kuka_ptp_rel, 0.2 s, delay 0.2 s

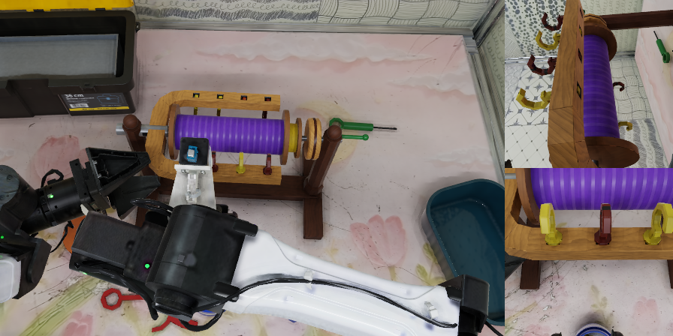R joints 73 107 113 -84 40 72, 212 30 253, 64 -4 -76, -5 -100 0, 27. L joints -9 81 22 60 59 94, 293 114 204, 37 -93 3, 7 0 -100, 87. Camera -3 -11 843, 43 -4 -90, -1 -100 4

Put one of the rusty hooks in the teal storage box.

R: GRIP(26.0)
L: PTP_REL {A1 0.06, A2 -0.01, A3 0.05, A4 0.02, A5 0.18, A6 -0.01}
L: GRIP(83.6)
